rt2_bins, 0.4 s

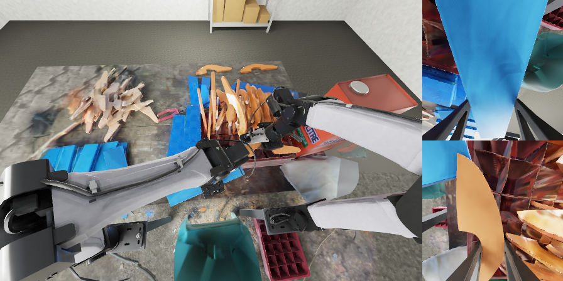R 279 -227 182, 5 18 -98, 99 14 7, 36. L 155 -7 175, 3 5 -100, -94 -34 -4, 74. Camera 66 5 690, 43 -7 -90, -9 -100 4

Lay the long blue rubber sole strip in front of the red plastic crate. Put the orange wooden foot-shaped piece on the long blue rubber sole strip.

0 128 128 128 128 128 128 205 118 91 112 125 132 93 102
